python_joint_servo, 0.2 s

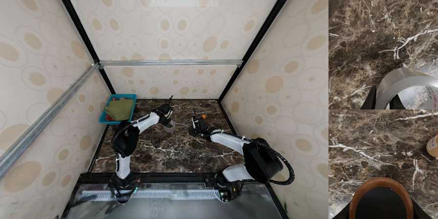R joints 24 87 44 -13 11 14, 340 -185 62, 57 5 -82, 12 -99 2, 63. L joints -33 114 86 -35 0 1, 397 38 87, 37 -25 -90, -57 -82 0, 18. Camera -59 62 798, 64 -1 -77, -1 -100 1
right.servo_j([0.424, 1.527, 0.762, -0.222, 0.193, 0.247])
right.gripper.move(0.063)
left.servo_j([-0.584, 1.990, 1.495, -0.618, 0.007, 0.012])
left.gripper.move(0.018)

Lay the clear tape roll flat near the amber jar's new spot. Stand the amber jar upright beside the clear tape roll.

right.servo_j([0.467, 1.632, 0.864, -0.130, 0.189, 0.219])
right.gripper.move(0.022)
left.servo_j([-0.580, 2.022, 1.439, -0.487, 0.000, -0.009])
left.gripper.move(0.000)
